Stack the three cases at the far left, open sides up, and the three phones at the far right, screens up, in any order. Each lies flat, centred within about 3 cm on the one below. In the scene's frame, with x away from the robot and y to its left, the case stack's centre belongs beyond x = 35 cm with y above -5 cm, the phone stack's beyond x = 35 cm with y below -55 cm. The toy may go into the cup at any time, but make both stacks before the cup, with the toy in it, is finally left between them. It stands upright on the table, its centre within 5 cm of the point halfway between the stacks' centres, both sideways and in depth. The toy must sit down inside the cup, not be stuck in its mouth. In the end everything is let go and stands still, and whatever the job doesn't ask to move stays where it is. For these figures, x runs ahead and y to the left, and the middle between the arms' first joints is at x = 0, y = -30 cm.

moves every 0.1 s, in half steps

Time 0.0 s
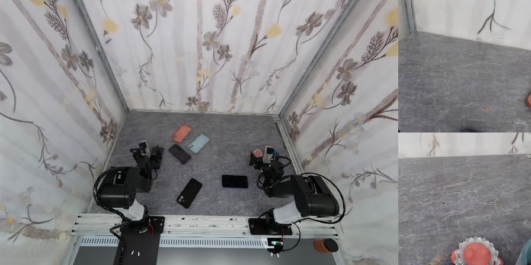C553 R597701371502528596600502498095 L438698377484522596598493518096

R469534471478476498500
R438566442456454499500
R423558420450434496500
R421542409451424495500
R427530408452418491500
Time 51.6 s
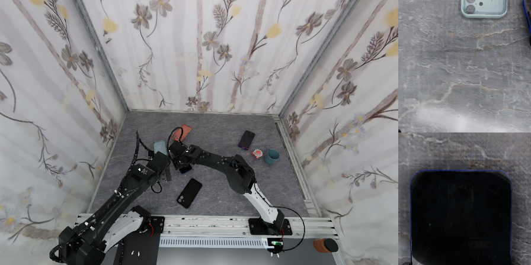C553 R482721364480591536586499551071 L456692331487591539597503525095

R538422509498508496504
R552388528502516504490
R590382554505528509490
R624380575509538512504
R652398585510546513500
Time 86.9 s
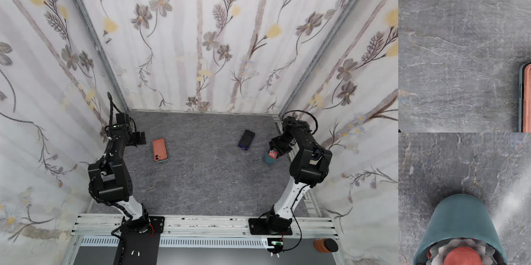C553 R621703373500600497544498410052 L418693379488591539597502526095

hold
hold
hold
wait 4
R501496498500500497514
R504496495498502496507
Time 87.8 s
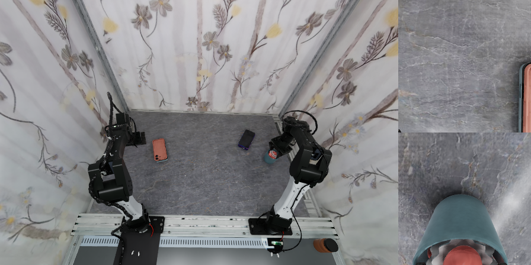C553 R621704373500600497544497410053 L418693379488591539597502526095

R522474514509506482505
R540456531520512467500
R515444519532510446500
R485434503543508427500
R450446476541498431500
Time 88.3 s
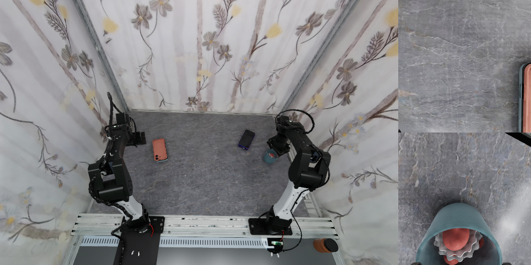C553 R621701373520598503542494410059 L418693379488591539597502526095

R440460469538494438500
R477474490530502458500
R509484502522508474500
R527482511519512485500
R524484506516510489500
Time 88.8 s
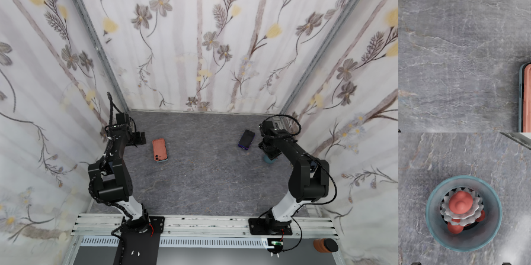C553 R611697369542589517547494412059 L418693379488591539597502526095

R520486500511508493500
R516486499509506495500
R513486500508504496500
R508488499505502496500
R506494499
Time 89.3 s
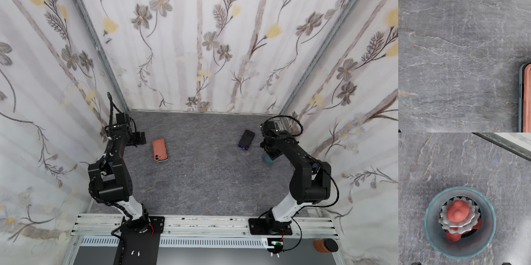C553 R613696369545587519544497411059 L418693379488591539597502526095

hold
hold
hold
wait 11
R500506503500500500536
R501512506502500501536
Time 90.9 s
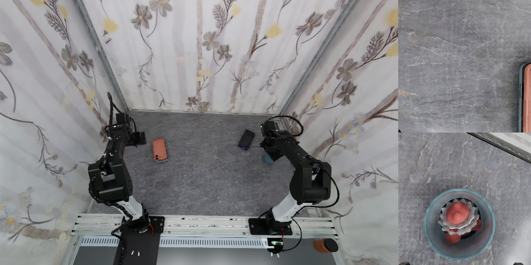C553 R613696369546587519544497410085 L418693379488591539597502526095

R502516507502500501519
R503516510
R503516515
R501518521504498501500
R507532521
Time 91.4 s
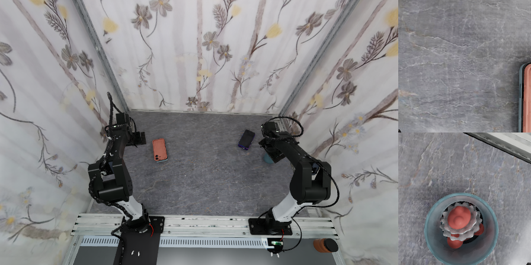C553 R614697370546586521544499410094 L418693379488591539597502526095

R513548520
R517554518497498500500
R518554519
R514548518
R512542517500498503500
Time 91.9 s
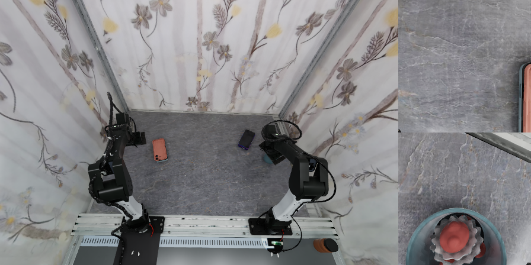C553 R618705371547586519543497410094 L418693379488591539597502526095

R506536515
R505532514499498504500
R500524510
R495520509
R494516508
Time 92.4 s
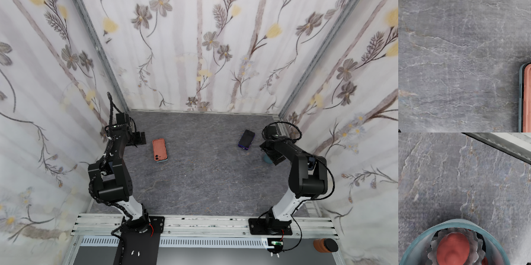C553 R620708372547586519543497410094 L418693379488591539597502526095

R492516507
R494516505
R494516505
R494514505
R495508504
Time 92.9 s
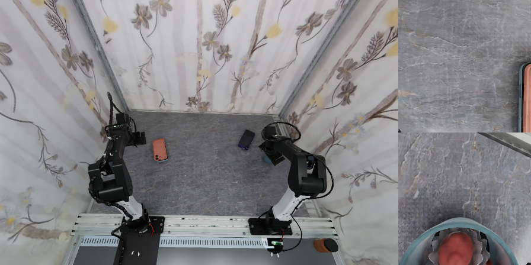C553 R619710373545587519544497410094 L418693379488591539597502526095

R498502503
hold
hold
hold
R500498500498500499471
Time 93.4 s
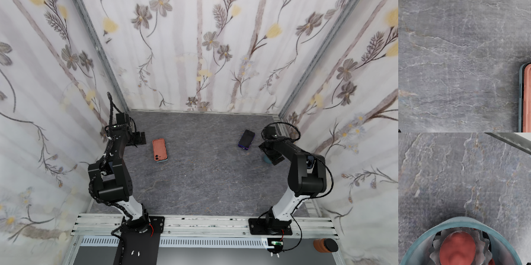C553 R619710373545587519544497410088 L418693379488591539597502526095

R500498500500500500471
R499500492496500499484
R499502484490498500494
R497476488493496499494
R495450491493492499494
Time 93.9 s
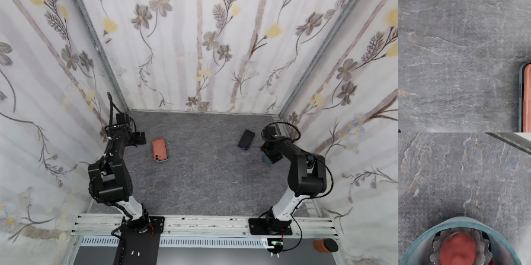C553 R619710372545588518545495411072 L418693379488591539597502526095

R447428497497474500504
R400410506506456499500
R348414507510432500500
R320428505510418503500
R316452499506410502500
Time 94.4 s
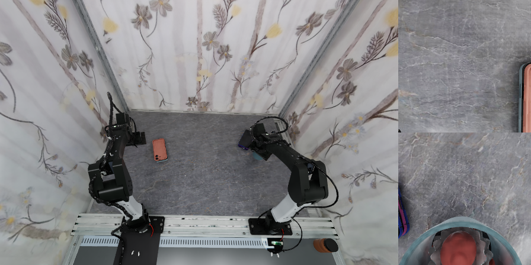C553 R595699373535588533574496433072 L418693379488591539597502526095

R318476493502406501500
R318484506502400501500
R319480519503396502500
R321478539505396504500
R319480557506396505500
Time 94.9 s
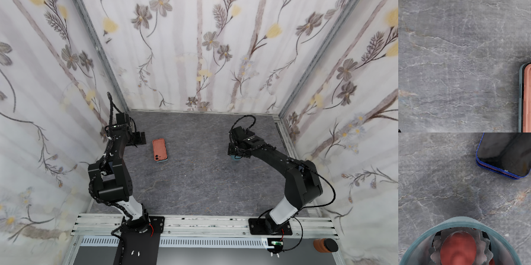C553 R560700373509590542599495491072 L418693379488591539597502526095

R320480579508402506500
R323478585509406507500
R336478588511420509500
R350480583510430510500
R375488567511446509500
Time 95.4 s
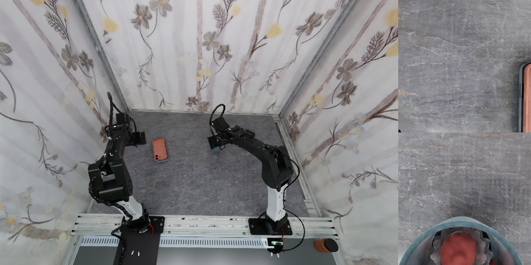C553 R531702390485590542592497539072 L418693379488591539597502526095

R396494553511456509500
R428508528507470508500
R448514518505478506500
R464512510505486506500
R469506511508490509500
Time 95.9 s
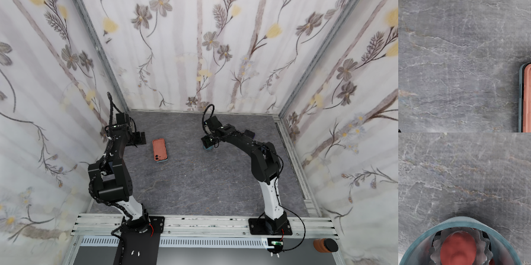C553 R523709394479590538585497553072 L418693379488591539597502526095

R473500509508492509500
R476502504507494508500
R479502501505496506500
R480498503505496506500
R482498501504496505500
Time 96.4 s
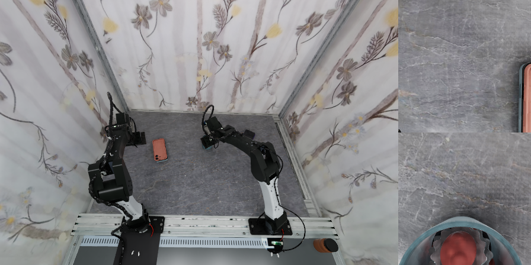C553 R522710395478589540584497553072 L418693379488591539597502526095

R483498499502496507500
R481498498501496506500
R481498498501496506500
R484498498
R487498497
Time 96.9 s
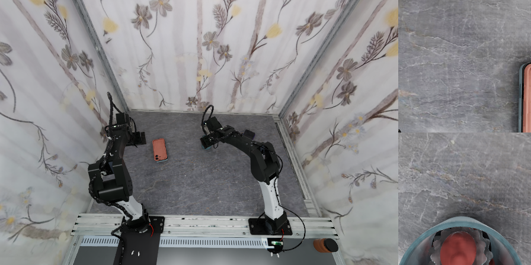C553 R520710395476589540584499554072 L418693379488591539597502526095

R492498501
hold
hold
hold
hold
R504498498501500498523
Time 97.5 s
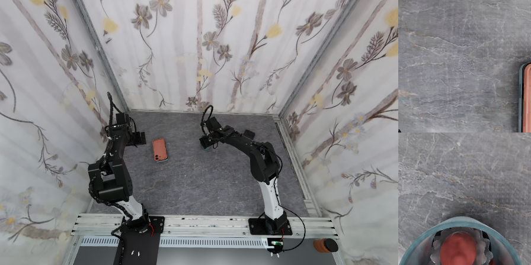C553 R519710394475588539583499555076 L418693379488591539597502526095

R506496495497500498523
R515474481497500498515
R523452467495500496500
R537410445500500497500
R549364427504500501500
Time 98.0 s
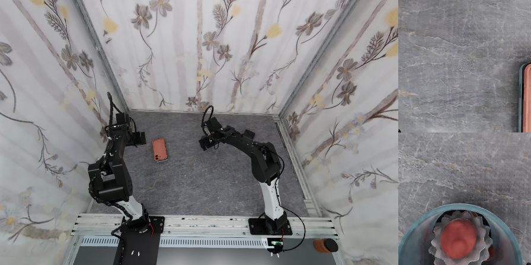C553 R521709392476590537583499555094 L418693379488591539597502526095

R566352395508500503500
R576366372509498505500
R578416366506498502500
R570456377504498501500
R550500412500498497500
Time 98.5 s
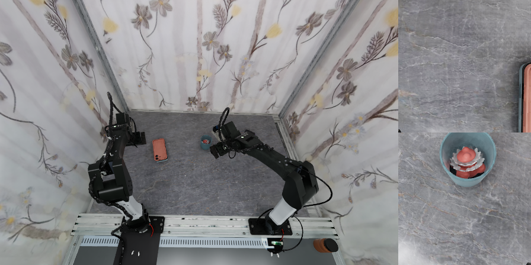C553 R535689368473588540583499556094 L418693379488591539597502526095

R538526438497500498500
R519518472
R513502487
R504480498508500503500
R503476500508500503500
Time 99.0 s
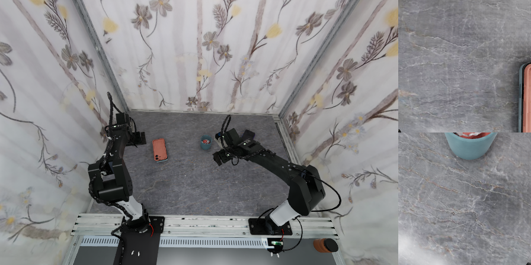C553 R538694362475589538582499557094 L418693379488591539597502526095

R504478498506500502500
R506480495
R506482495
R505490496
R504498498
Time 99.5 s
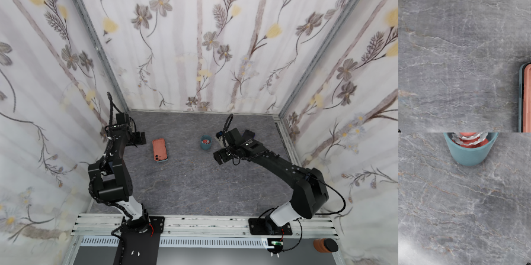C553 R538691362473587540582499557094 L418693379488591539597502526095

R504506498
R504506498
R504506498
R504506498
R502504497
R501504498
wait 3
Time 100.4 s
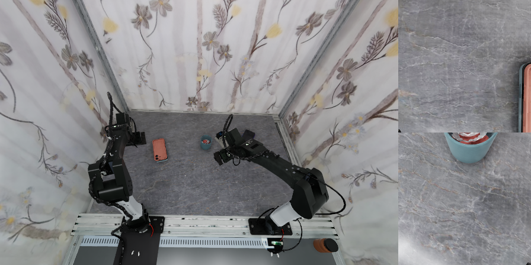C553 R538691362474588540582499557094 L418693379488591539597502526095

hold
hold
hold
hold
hold
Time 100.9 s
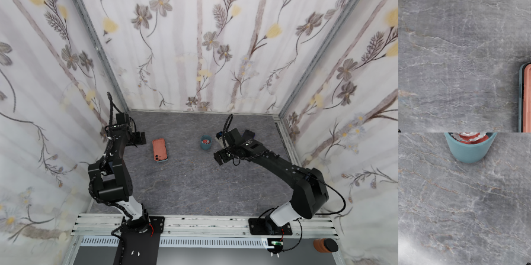C553 R538691362474588540582499557094 L418693379488591539597502526095

hold
hold
hold
hold
hold
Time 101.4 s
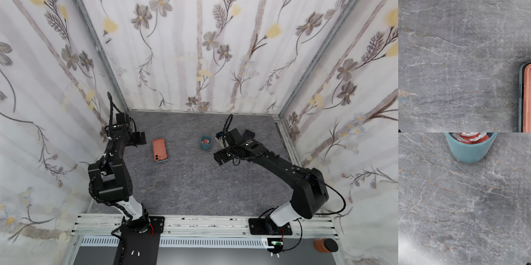C553 R538691362474588539582499557094 L418693379488591539597502526095

done
